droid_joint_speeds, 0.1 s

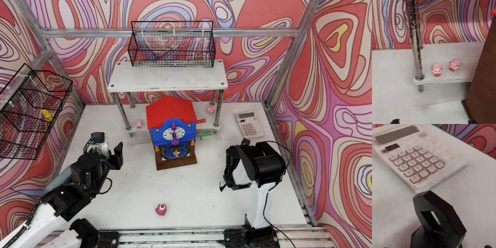R joints 10 114 24 64 39 17, 383 -349 34, 79 -51 -33, -54 -84 0, 68. L joints -36 41 35 -13 -31 -10, 273 208 265, 96 -6 -28, -6 -100 1, 50. Camera -123 -58 873, 63 -1 -78, -2 -100 -1

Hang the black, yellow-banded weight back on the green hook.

[0.00, 0.00, 0.00, 0.00, -0.01, 0.00, 0.70, 1.11, -0.10, 0.19, -0.42, 1.22, 0.45, 0.41]
